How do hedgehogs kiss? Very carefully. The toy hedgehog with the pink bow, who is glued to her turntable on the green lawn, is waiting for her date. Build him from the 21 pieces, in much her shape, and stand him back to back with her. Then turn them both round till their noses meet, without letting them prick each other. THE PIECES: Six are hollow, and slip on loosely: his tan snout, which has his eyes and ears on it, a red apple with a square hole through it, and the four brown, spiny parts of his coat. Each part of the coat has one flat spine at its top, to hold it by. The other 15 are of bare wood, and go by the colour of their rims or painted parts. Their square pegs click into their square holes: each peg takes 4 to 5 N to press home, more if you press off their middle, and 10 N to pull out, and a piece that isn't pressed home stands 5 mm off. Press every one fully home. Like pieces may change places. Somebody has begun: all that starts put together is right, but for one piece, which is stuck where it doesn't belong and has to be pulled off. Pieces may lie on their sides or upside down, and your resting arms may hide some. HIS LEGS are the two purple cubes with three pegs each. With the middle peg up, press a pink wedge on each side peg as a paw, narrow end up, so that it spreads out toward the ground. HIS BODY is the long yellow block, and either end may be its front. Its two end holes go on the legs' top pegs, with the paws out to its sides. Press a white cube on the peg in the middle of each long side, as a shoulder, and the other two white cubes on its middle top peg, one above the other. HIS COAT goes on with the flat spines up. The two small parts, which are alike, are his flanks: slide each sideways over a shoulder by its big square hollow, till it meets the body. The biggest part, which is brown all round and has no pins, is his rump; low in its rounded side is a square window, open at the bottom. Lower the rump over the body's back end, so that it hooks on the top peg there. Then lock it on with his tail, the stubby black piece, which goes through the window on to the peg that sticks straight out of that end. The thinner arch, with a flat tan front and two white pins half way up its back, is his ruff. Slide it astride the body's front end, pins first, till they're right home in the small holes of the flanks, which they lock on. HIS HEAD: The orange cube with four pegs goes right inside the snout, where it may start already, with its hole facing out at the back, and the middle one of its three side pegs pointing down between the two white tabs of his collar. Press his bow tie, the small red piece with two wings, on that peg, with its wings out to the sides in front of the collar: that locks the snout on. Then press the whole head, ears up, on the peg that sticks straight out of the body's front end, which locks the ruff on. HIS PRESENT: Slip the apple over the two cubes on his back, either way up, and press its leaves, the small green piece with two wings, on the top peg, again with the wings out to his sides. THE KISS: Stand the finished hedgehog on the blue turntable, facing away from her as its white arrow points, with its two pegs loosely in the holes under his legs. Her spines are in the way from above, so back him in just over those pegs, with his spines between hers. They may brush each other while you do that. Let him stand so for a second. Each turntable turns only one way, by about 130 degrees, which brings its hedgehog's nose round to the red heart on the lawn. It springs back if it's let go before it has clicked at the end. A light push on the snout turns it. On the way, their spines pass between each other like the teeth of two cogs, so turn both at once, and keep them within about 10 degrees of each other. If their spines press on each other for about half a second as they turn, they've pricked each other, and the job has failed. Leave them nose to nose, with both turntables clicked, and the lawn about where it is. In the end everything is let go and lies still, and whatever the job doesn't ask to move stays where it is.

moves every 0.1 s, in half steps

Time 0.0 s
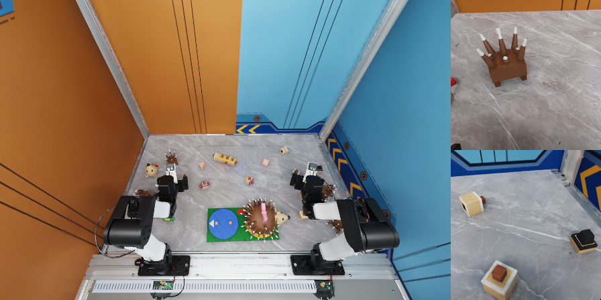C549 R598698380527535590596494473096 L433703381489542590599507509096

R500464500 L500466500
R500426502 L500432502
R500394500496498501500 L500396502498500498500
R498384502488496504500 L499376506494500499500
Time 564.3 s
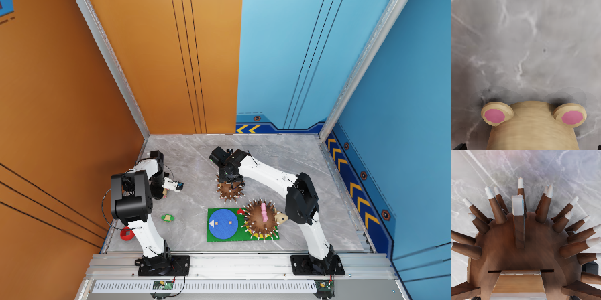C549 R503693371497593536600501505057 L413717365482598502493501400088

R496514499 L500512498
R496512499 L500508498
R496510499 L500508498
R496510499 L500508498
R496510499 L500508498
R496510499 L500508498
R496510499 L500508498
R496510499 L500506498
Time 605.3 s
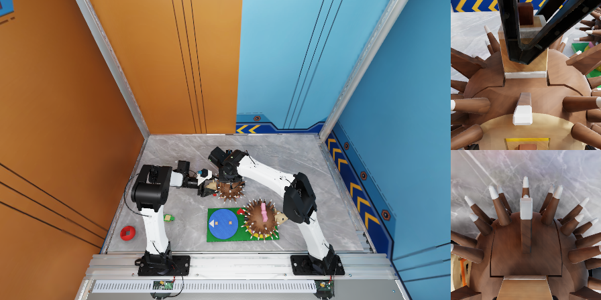C549 R502695371498594535600500504031 L489707369597524503502503400072

L482518498488488467500
L483520496487488476500
L486514500490490489500
L489500510498490498500
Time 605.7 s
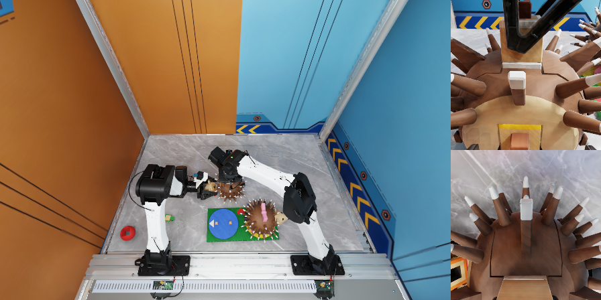C549 R502695371498594535600500505031 L488709367600508502502499400072

L489500510498490502460
L489510508495488505460
L489516506493486507460
L489520506491486507460
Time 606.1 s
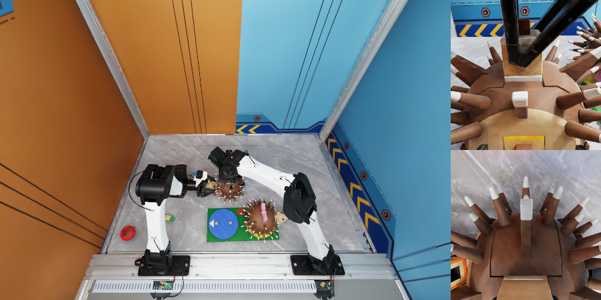C549 R502695371498594535600500505031 L488707368600506501501502400059

L488522504489486508460
L488522504489486508490
L488524502489486508490
L488524502489486508490
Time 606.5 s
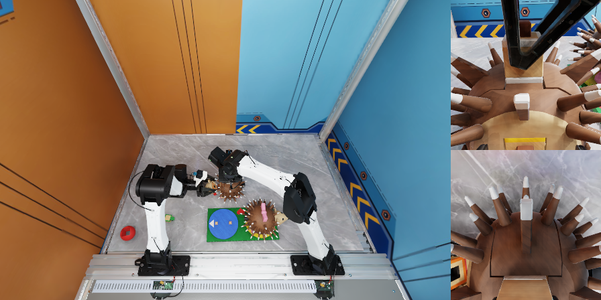C549 R502695371498594535600500505031 L488706368600506501501502400059

L488524502489486508490
L488526502489486508490
L488526502489486508490
L488526502489486508490
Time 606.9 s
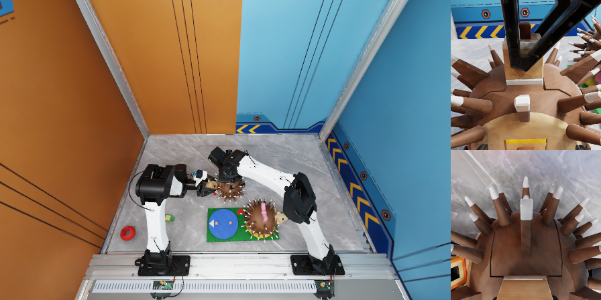C549 R502695371498594535600500505031 L488706368600506501501503400059

L488528502487486510490
L488528502487486510490
L488528502487486510490
L488524504489486510490
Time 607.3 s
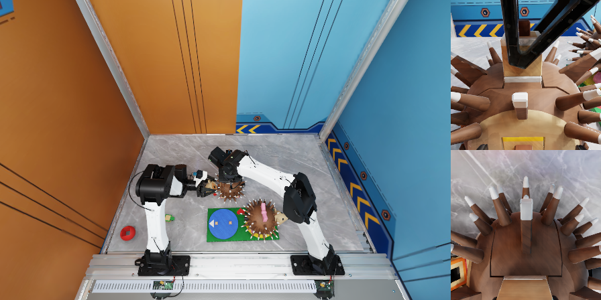C549 R502695371498594535600500505031 L488706368600506501501501400059

L488524504491486509490
L489522506491486509490
L489522506493486509490
L489522506493486509490
L489522506493486509490
L489522506493486509490
L489522506493486509490
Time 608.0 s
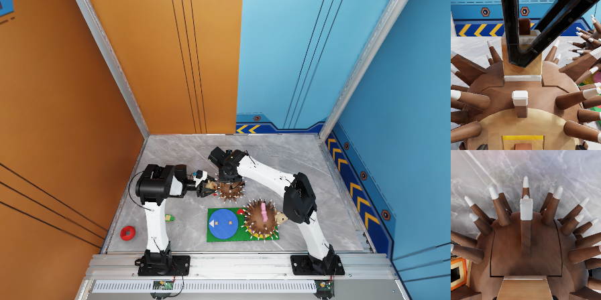C549 R502695371498594535600500505031 L487707368600506502502500400059

L491522505493486509490
L493518505493488507490
L495514507495490507490
L495514507495490507490
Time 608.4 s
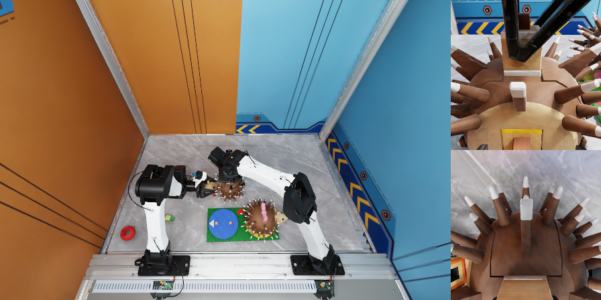C549 R502695371498594535600500505031 L487707367600507503503500400059

L495514507493490507490
L495514507493490507490
L495514507493490507490
L495514507493490507490
L495514507493490507490
L495514507493490507490
L497514506493490507490
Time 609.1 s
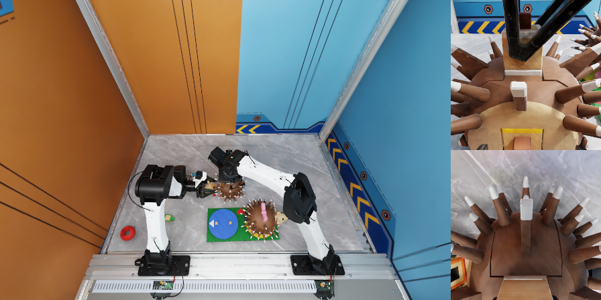C549 R502695371498594535600500505031 L487707368600507503503500400059

L497512505493492505490
L497512505494494503490
L497512505494494503490
L497512505494494503490
